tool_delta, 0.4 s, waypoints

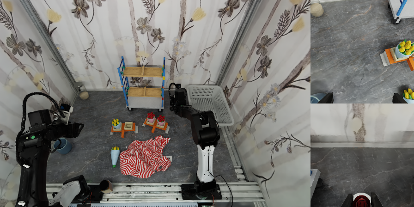R 149 787 706, -1 49 87, 100 0 1, 18. L -407 640 382, 13 71 69, 99 -1 -17, 70. Camera 891, 0 77 63, 100 0 0

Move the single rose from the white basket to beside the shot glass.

R478500513500499500487 L500500500500500500501
